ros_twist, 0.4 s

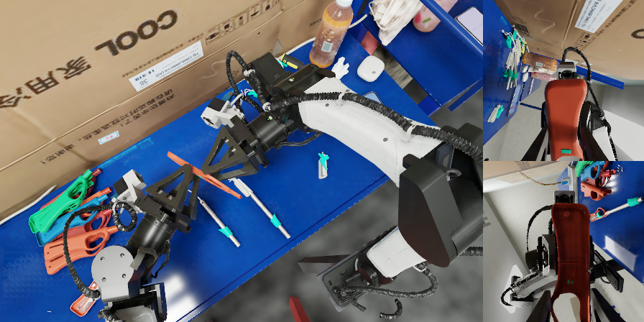R 296 -35 193, -9 98 -18, -21 -19 -96, 38. L 313 2 181, 50 -86 3, 22 16 96, 33. Camera 145 0 742, 25 -15 -96, -51 -86 1

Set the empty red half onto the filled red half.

right_twist: {linear: {x: 0.000, y: 0.000, z: -0.002}, angular: {x: -0.01, y: 0.00, z: 0.00}}
right_gripper: {position: 0.033}
left_twist: {linear: {x: 0.001, y: 0.000, z: -0.002}, angular: {x: 0.00, y: 0.01, z: -0.01}}
left_gripper: {position: 0.021}
